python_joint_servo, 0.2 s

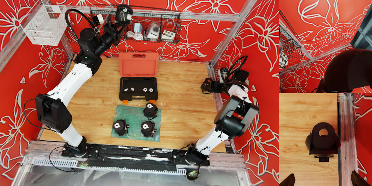R joints -30 102 75 -29 -20 -27, 416 -481 133, 62 3 -79, 4 -100 0, 78. L joints -19 94 89 20 21 -76, 465 90 494, 75 -62 25, -38 -10 92, 5. Camera -153 -9 897, 54 1 -84, 6 -100 2
right.servo_j([-0.519, 1.781, 1.301, -0.506, -0.350, -0.465])
right.gripper.move(0.078)
left.servo_j([-0.325, 1.640, 1.559, 0.347, 0.363, -1.335])
left.gripper.move(0.005)

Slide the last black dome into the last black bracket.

right.servo_j([-0.519, 1.782, 1.303, -0.506, -0.350, -0.465])
left.servo_j([-0.325, 1.635, 1.554, 0.339, 0.383, -1.321])
left.gripper.move(0.000)
